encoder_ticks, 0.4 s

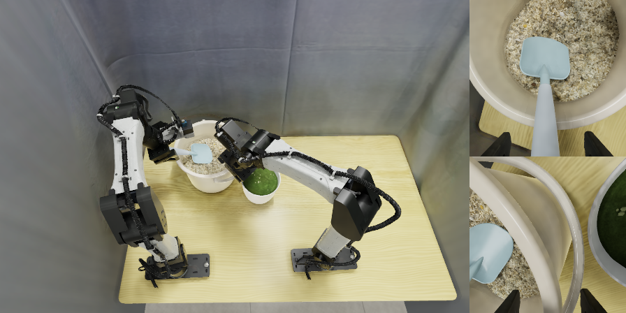R joints 47 93 79 -52 2 92, 265 48 169, 30 27 -92, -65 -64 -40, 52. L joints 12 91 89 -80 24 86, 311 224 218, 21 -37 -91, -96 -26 -12, 62. Camera -151 44 941, 51 -1 -86, -5 -100 -1
2584,3111,2951,1452,2069,3098,52,2181,3085,3066,1134,2318,3032,62

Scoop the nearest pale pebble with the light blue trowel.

2577,3100,2943,1458,2048,3086,51,2180,3074,3056,1151,2317,3021,61
